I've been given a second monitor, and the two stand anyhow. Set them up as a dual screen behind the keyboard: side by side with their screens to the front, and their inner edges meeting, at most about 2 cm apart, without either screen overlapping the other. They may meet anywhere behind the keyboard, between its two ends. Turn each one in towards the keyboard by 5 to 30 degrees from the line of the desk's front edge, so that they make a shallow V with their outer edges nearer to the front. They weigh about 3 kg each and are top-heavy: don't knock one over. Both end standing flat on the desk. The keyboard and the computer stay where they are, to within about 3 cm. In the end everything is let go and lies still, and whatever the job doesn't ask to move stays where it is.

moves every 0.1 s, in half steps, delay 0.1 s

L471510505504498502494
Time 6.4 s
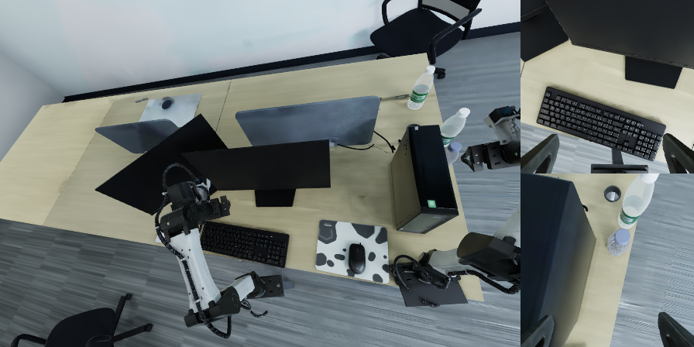C559 R613670328494587548600503506094 L406671310497590544599499510094

L445522508508496503494
L424528514512494503500
L419522520517498506493
L423514528523502508493
L424512532525504509500
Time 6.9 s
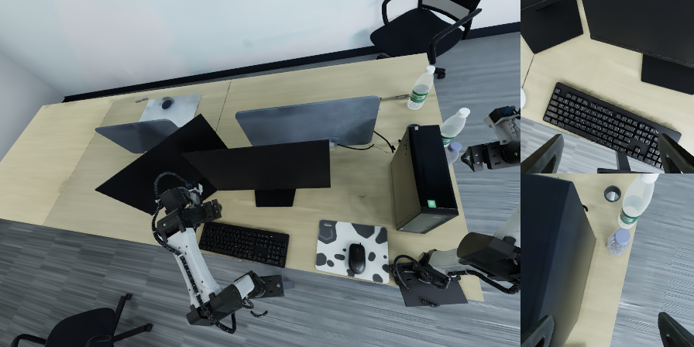C559 R613670328494587548600503506094 L394678309493590543598499518084

L422514534525504511492
L420514536525504511492
L418516538523504510500
L416518537523502510492
L416518537525502511492
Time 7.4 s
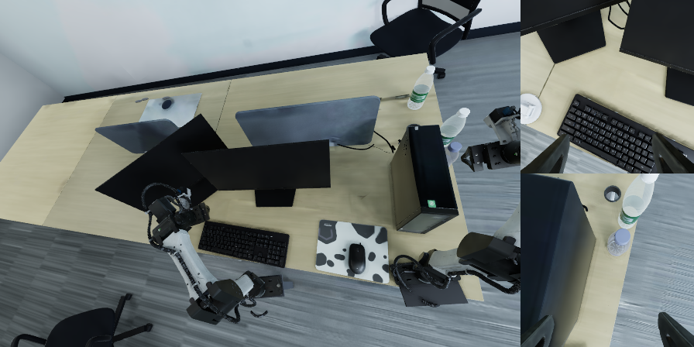C559 R613670328494587548600503506094 L378684312487585551597501523073

L416518537525500511500
L414518537525500511492
L411516539527500513492
L412516537527500513495
L412514537527498515491
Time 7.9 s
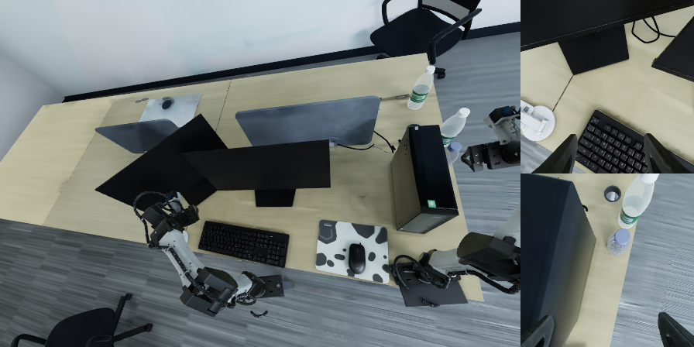C559 R613670328494587548600503506094 L362692315482580558596502528061

L409514539527498515491
L409514539527498515495
L408514536529496515489
L408514536531496515489
L410512537531494515494
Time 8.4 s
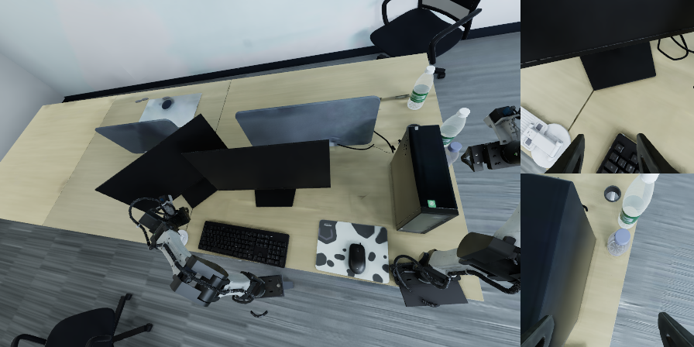C559 R613670328494587548600503506094 L345700319474572564594504534045

L407510538533492516488
L407510538535490516488
L408510536535490516494
L408508536536488518486
L405506538538486518486
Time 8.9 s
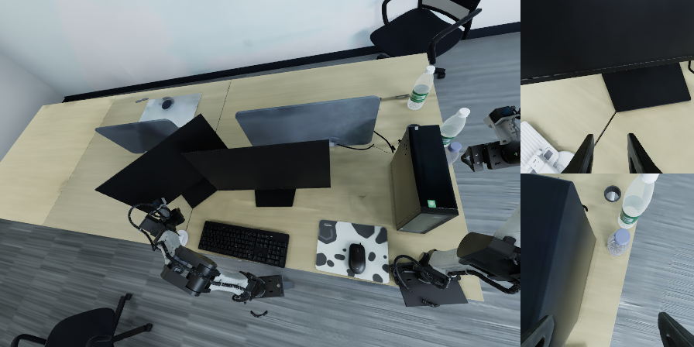C559 R613670328494587548600503506094 L329708324465561571591504541027

L412504537538486518492
L422498536540486520489
L432490531538486520489
L443484528534486520500
L449480523530486517500
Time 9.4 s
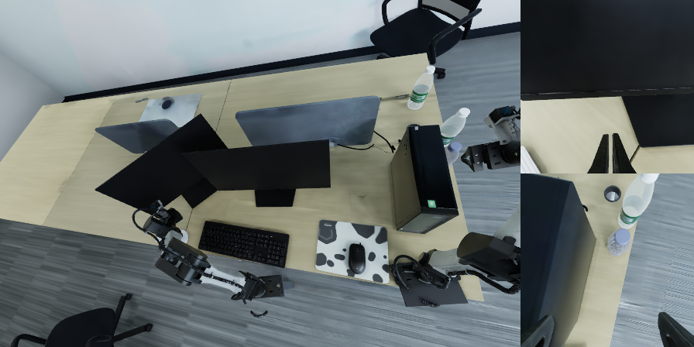C559 R613670328494587548600503506094 L316715330455546576587502550004

L460480516525490515500
L466482515523488514496
L470488513521488512500
L472492513521488512500
L475496511519488512500
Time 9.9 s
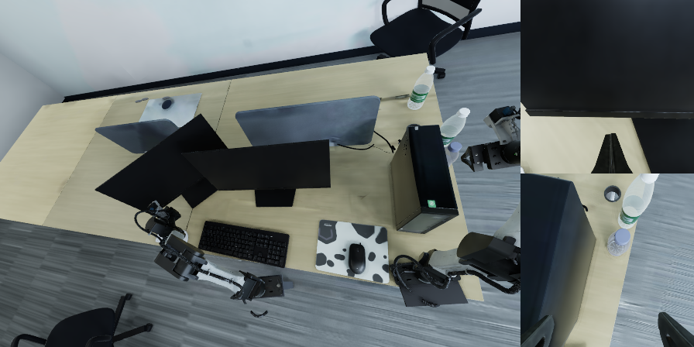C559 R613670328494587548600503506094 L310715333448534579583500555000

L478496514519488512500
L480494516519488512500
L484492514517490510500
L489490509513494507500
L491488505509494507500
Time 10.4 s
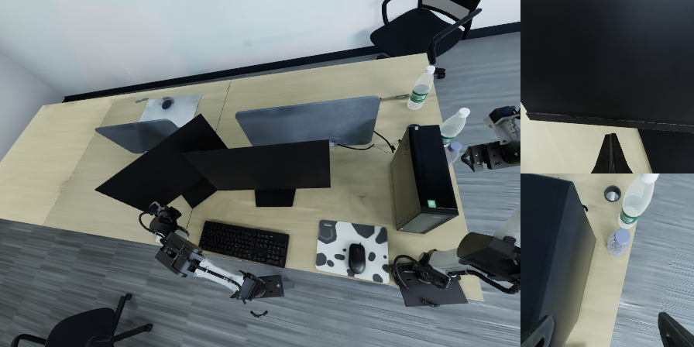C559 R613670328494587548600503506094 L307716335443526578580499559000

L493490505507496507500
L494494503506496505500
L496496504506498505500
L498498504
L500500504
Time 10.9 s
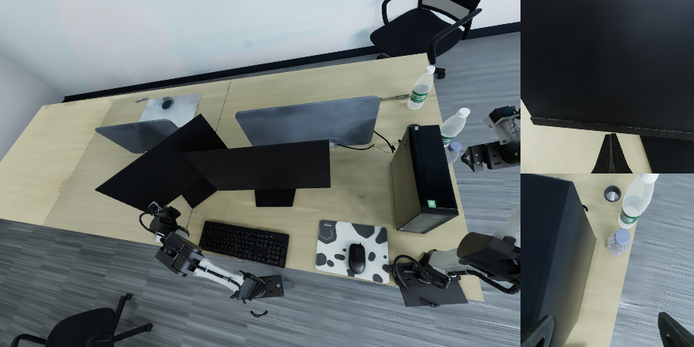C559 R613670328494587548600503506094 L306715335441523578580499561000

hold
hold
hold
hold
L500504498
